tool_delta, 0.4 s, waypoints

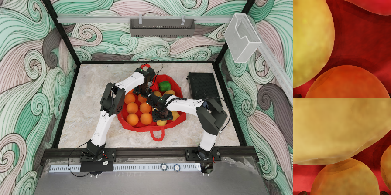R 104 908 414, 5 99 9, 99 -6 14, 74. L -16 906 580, 0 100 4, 88 2 -47, 85. Camera 949, 1 84 54, 100 -1 0

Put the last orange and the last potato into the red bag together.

R507524423498501500501 L485485420501502499499
